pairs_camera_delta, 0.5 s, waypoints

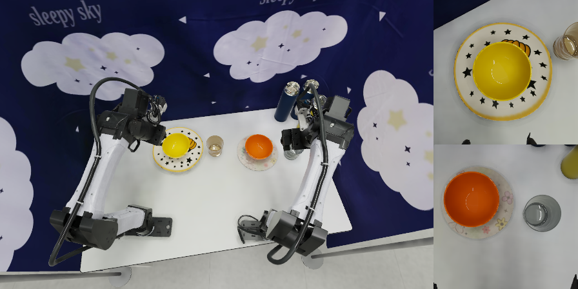R 265 -17 773, -6 2 100, 99 -11 6, 91. L -199 -37 800, 18 5 98, 93 32 -19, 36. Camera 937, 0 -47 -88

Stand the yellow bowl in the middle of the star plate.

done
